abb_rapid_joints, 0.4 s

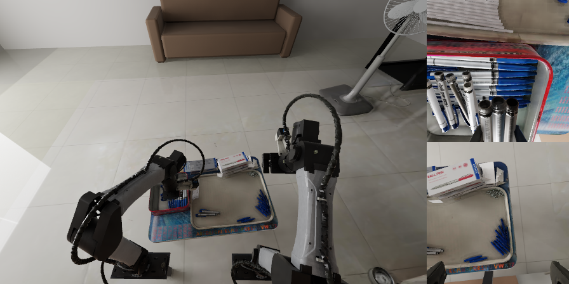R joints -13 77 98 -83 -6 -12, 275 -274 312, 48 0 -88, 1 -100 0, 93. L joints -23 92 65 -64 -1 56, 253 129 89, 0 1 -100, -98 -20 0, 27. Camera -53 -47 824, 64 0 -76, 1 -100 1
T_ROB_R: MoveAbsJ [-12.5,76.7,97.7,-83.3,-5.8,-11.7], vmax, fine, tool0;
T_ROB_R: g_MoveTo 93.2;
T_ROB_L: MoveAbsJ [-22.6,92.0,65.1,-63.6,-0.8,56.2], vmax, fine, tool0;
T_ROB_L: g_MoveTo 26.5;

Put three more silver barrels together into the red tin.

T_ROB_L: MoveAbsJ [-20.4,93.6,60.8,-57.6,-0.2,60.2], vmax, fine, tool0;
T_ROB_L: g_MoveTo 23.5;
